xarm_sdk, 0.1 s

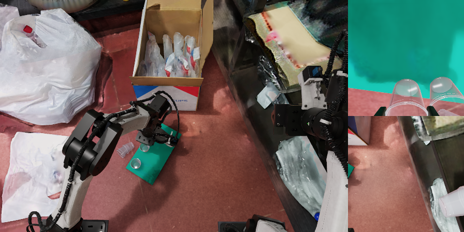R 272 -324 466, 50 -1 -87, 1 -100 1, 94. L 351 64 62, 4 3 -100, -93 36 -3, 35. Camera 17 -36 1055, 39 1 -92, 1 -100 0
right.set_servo_cartesian([272.3, -324.4, 466.4, 179.1, -29.9, 1.3])
right.set_gripper_position(850)
left.set_servo_cartesian([350.8, 64.0, 61.6, -178.2, 2.4, -111.0])
left.set_gripper_position(320)

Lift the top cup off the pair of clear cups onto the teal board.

right.set_servo_cartesian([272.2, -324.2, 466.6, 179.1, -29.9, 1.3])
left.set_servo_cartesian([365.4, 53.9, 60.0, -174.9, 2.7, -110.9])
left.set_gripper_position(301)
